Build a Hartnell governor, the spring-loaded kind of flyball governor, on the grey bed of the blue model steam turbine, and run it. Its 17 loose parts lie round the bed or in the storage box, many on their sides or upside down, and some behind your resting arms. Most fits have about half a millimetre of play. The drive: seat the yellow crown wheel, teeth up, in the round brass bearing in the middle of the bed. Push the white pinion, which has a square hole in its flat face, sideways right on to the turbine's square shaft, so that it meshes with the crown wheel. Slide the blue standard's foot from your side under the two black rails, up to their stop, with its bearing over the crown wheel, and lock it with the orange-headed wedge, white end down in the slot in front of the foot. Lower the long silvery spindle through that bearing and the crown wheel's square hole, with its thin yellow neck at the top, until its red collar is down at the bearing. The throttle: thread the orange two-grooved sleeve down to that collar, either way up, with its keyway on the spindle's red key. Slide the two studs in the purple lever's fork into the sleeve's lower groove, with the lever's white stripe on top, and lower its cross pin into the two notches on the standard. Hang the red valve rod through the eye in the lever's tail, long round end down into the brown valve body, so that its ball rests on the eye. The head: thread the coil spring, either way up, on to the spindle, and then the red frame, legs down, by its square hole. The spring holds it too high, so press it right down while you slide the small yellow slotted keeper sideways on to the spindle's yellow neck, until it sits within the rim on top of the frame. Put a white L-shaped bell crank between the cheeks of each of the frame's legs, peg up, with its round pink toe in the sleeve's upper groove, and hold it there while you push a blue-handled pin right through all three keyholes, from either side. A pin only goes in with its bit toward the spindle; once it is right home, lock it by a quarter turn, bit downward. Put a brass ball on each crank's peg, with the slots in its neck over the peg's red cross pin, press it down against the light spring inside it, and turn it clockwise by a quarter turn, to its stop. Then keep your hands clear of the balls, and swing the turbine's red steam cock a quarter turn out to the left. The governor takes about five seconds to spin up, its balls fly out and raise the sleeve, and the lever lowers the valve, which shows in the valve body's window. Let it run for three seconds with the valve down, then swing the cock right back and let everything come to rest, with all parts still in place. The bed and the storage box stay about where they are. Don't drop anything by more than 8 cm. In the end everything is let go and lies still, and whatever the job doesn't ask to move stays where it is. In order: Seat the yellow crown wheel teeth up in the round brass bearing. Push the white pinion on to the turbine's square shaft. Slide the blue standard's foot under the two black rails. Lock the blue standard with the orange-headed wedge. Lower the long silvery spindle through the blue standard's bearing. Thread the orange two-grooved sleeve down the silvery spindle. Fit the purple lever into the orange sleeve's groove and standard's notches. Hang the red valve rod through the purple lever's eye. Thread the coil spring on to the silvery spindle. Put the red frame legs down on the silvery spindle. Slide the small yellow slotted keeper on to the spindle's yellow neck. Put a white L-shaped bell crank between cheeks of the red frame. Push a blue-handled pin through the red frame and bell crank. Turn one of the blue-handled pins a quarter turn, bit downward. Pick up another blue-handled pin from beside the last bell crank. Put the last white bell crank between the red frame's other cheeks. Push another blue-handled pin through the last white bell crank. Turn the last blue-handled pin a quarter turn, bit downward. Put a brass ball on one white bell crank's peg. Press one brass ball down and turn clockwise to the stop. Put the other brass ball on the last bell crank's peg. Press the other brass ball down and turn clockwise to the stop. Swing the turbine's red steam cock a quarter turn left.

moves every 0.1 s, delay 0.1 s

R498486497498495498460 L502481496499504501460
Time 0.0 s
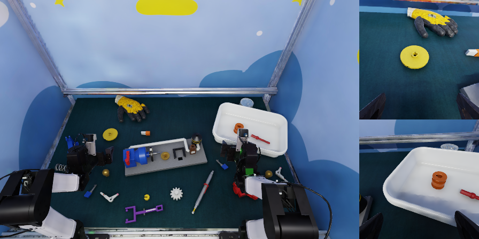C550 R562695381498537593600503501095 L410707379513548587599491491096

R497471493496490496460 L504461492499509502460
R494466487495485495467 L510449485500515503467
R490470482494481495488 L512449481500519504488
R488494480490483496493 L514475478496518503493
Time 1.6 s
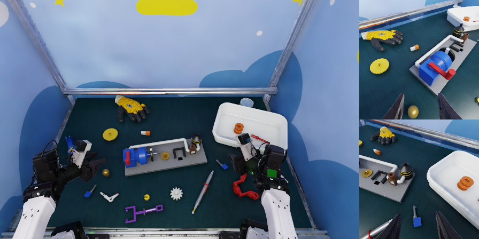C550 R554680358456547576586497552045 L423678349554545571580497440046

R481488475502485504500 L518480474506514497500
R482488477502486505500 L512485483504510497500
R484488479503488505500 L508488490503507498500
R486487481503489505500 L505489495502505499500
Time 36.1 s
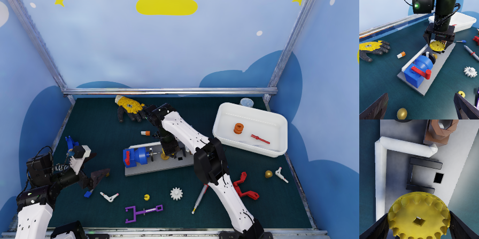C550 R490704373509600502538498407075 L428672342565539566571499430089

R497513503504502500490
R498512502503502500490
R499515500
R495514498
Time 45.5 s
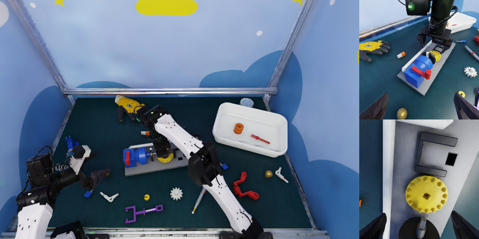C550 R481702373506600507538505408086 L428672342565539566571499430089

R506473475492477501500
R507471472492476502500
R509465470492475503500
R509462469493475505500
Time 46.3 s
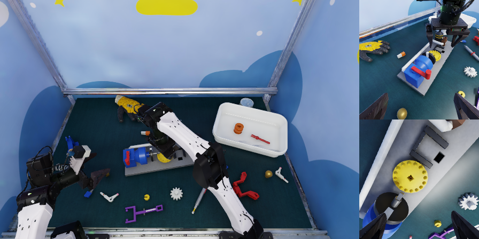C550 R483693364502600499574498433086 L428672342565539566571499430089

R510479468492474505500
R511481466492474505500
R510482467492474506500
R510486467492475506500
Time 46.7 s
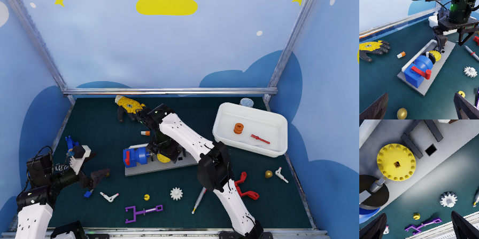C550 R487692356503600491588493453086 L428672342565539566571499430089

R510488468491475507500
R511492469491476508500
R510493469491476509500
R510496469492476510500
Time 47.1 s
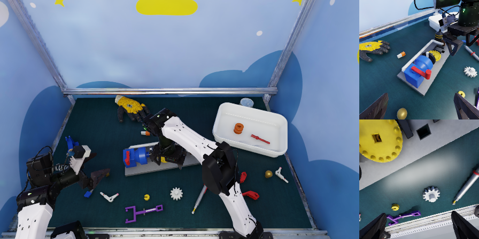C550 R492693347506598480597489476086 L428672342565539566571499430089

R507498470492476511500
R504503474494480512500
R500506479496484512500
R498506484497488511500
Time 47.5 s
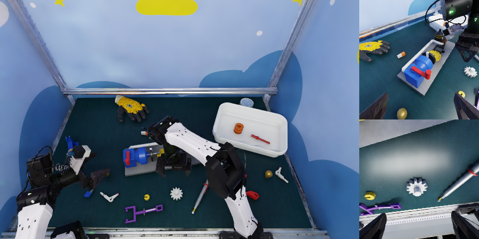C550 R498697338510595471599489499086 L428672342565539566571499430089

R495504489499491511500
R494500492500493511500
R493498495501496510500
R492497497502498509500
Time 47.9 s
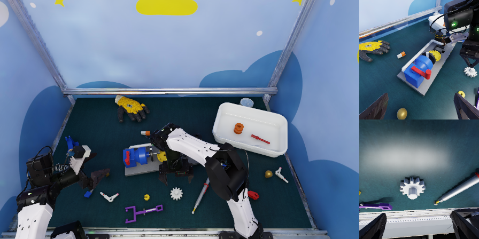C550 R499702334510594467599492509086 L428672342565539566571499430089

R491497498502499508500
R492498497502500507500
R492498497501500507500
R493497497501501507500
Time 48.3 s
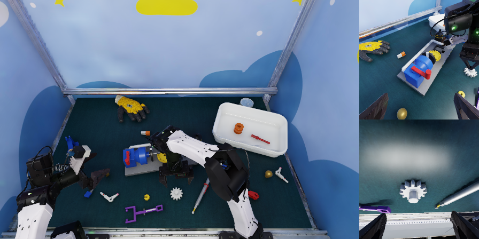C550 R499705333510594468599493510086 L428672342565539566571499430089

R493494498501501507500
R493492499501501507500
R493490499501501507500
R493490498501501507500
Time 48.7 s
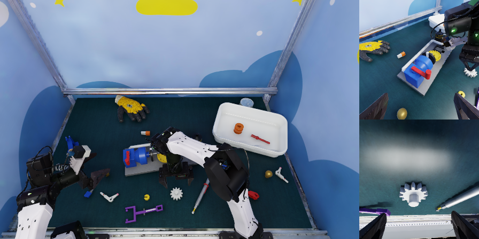C550 R499706333509594468599494510086 L428672342565539566571499430089

R494490498501501506500
R494490498501501506500
R495490499501501505500
R496493499501501504500
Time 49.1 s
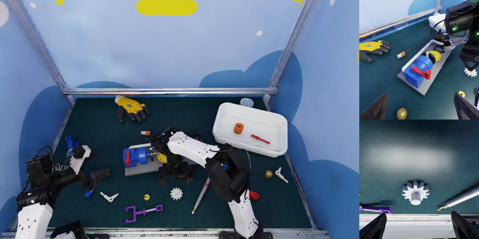C550 R498705333506595469599497510086 L428672342565539566571499430089

R498498499
hold
hold
hold
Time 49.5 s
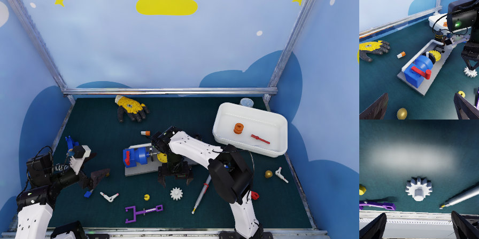C550 R497704333503595469600500509086 L428672342565539566571499430089

hold
R499497501500492499460
R498494501500485499460
R497491501501478499471
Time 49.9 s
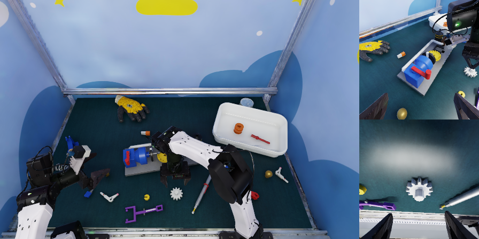C550 R497703333503595469599501512058 L428672342565539566571499430089

R498493499500474497491
R503498498499473495495
R505500498498472493500
R507505498498472493500
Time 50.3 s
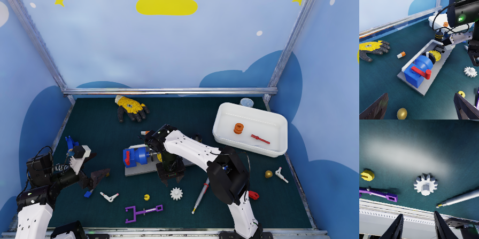C550 R493699333506596473594504534040 L428672342565539566571499430089

R506509499498472494500
R507510499498479494500
R507511500498487494500
R507511502499493495500
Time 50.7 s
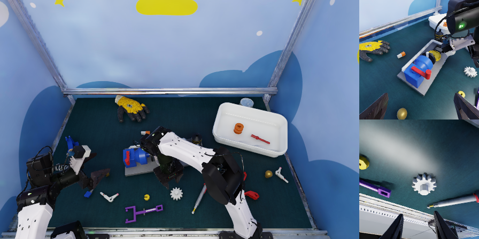C550 R493700331514596474584502554040 L428672342565539566571499430089

R506513501499496495500
R506515501499497495500
R505514501499497496500
R504512502500498496500
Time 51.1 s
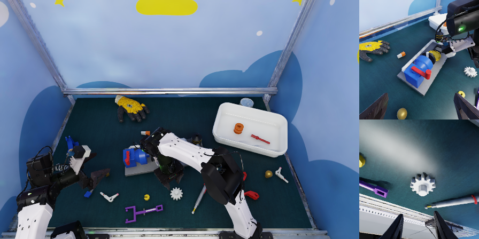C550 R494701331516595474582502557040 L428672342565539566571499430089

R503510502500498496500
R503509502500498496500
R503509502500498496500
R503509502500498496500
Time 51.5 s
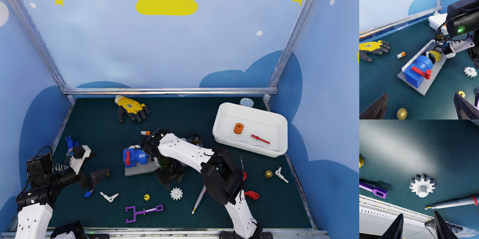C550 R494701331516595474582502557040 L428672342565539566571499430089

R503508501499498497500
R502506501
R501503501
hold
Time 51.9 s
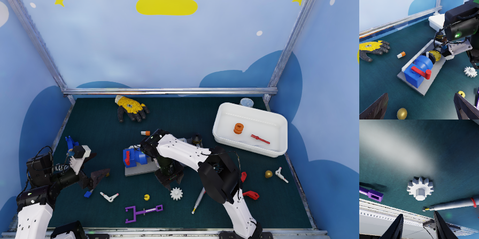C550 R495704332519595474581500558040 L428672342565539566571499430089

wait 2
R502504500
R504508499500501500500
R505512498
R504512499
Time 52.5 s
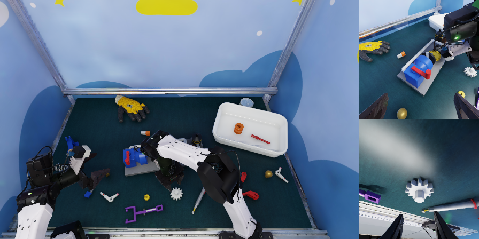C550 R496706331520594473581499559040 L428672342565539566571499430089

R502511500
R500510499502501503500
R499506500502501503500
R499504500502501503500
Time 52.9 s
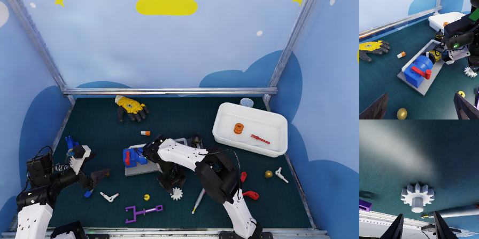C550 R498711330521594472581499559040 L428672342565539566571499430089

R498502501503501503500
R499503499502501503500
R499502499502501503500
R498501500502501503500
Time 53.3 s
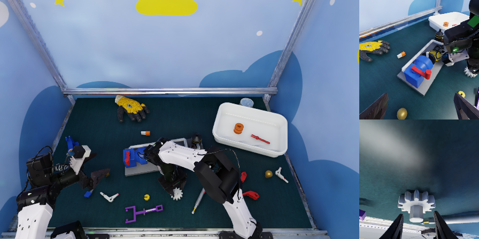C550 R498714329521594472581499559040 L428672342565539566571499430089

R498501499502501503500
R497499500502501503500
R497497500502501502500
R497496500502501502500
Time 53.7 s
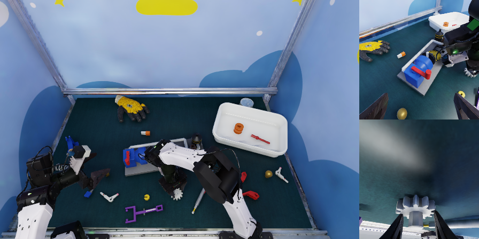C550 R499716329521594473581499559040 L428672342565539566571499430089

R497496500502501503500
R497496500502501503500
R497496500502501503500
R497496500
R497496500
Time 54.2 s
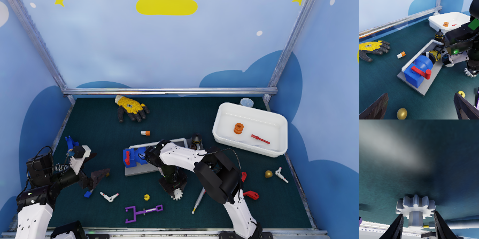C550 R499716329520594473581499559040 L428672342565539566571499430089

R498496500
R499496500
R500496499
R501497499
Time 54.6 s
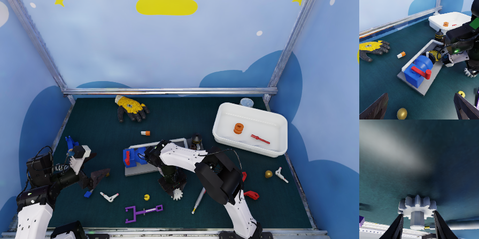C550 R498715329519595475581500559040 L428672342565539566571499430089

hold
hold
hold
hold
R501500499499500499460
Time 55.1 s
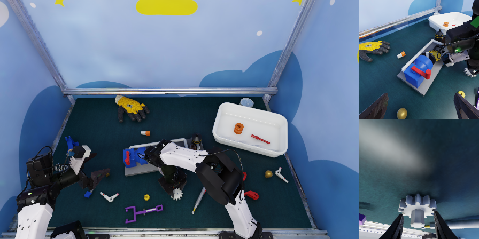C550 R498715329518595475581500559039 L428672342565539566571499430089

R501500499499500499460
R501500499499500499483
R501500499499500499483
R501500500499500499483
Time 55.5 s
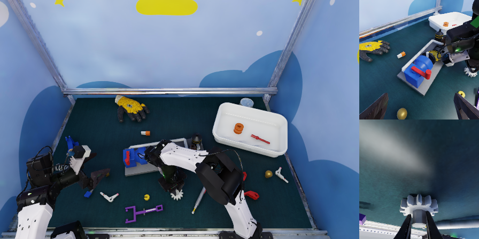C550 R498715329518595475581500558017 L428672342565539566571499430089

hold
hold
hold
hold
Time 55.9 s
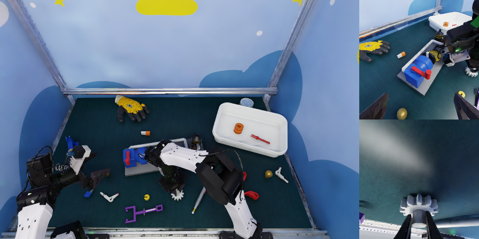C550 R498715329519595474581499559017 L428672342565539566571499430089

hold
hold
hold
R500502500
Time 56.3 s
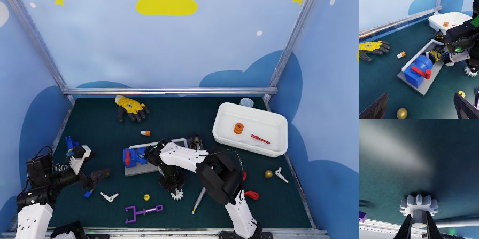C550 R498714329519595475581500559017 L428672342565539566571499430089

hold
R501502500
R501502499
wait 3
R498481502498499504490
R494460505497498508490
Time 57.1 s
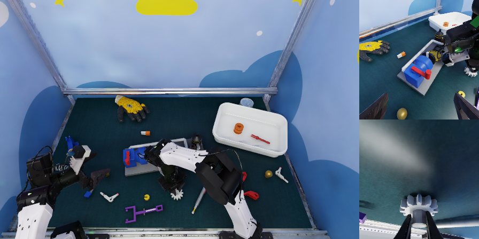C550 R498714329519595474581500559017 L428672342565539566571499430089

R489454508496496515490
R488456510495494521490
R490465508495492524490
R487470509496491526490
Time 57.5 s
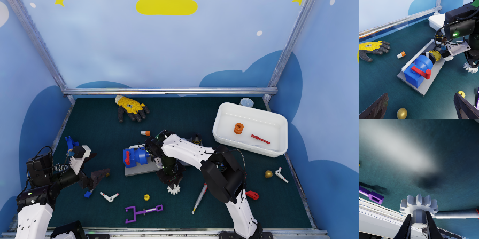C550 R495706332508595470579512560017 L428672342565539566571499430089

R482473511498490528490
R479475514500489530490
R476476517503489532490
R475476520505489533490
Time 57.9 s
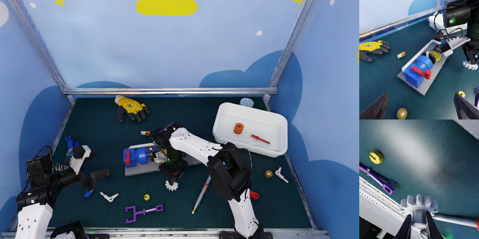C550 R493702335492593463571531563017 L428672342565539566571499430089

R475475522507489534490
R476475523509489534490
R478476524510489534490
R479476524511489533490
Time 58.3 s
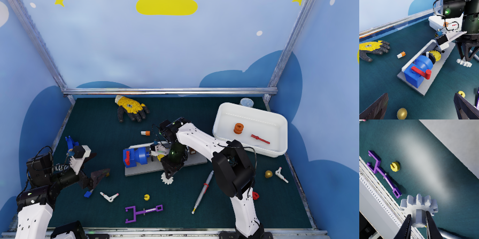C550 R489699341472589463556546569017 L428672342565539566571499430089

R480477524512489533490
R481477524514489533490
R482478525515489532490
R483476526516489532490
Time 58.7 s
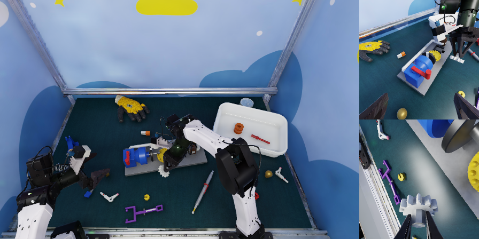C550 R486698348454582465538554575017 L428672342565539566571499430089

R484475527518489532490
R486477527519489532490
R488479526519489531490
R489479526520490531490
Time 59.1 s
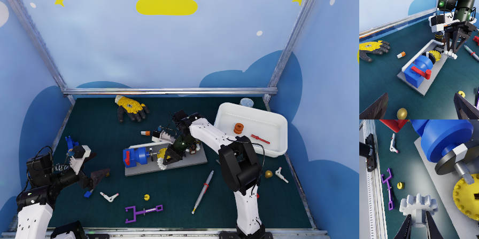C550 R484695355438572469519552583017 L428672342565539566571499430089

R490480526521490530490
R492482526521490529490
R493482526522490529490
R495485526523491528490
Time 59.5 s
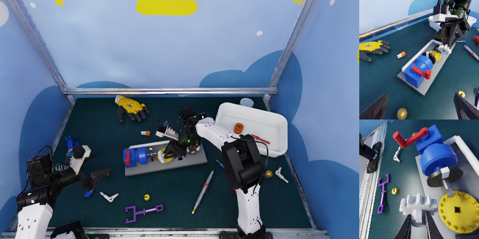C550 R484692362425561474503541591017 L428672342565539566571499430089

R498491523522491527490
R500493523523491527490
R501500522523492526490
R501506520523492525490
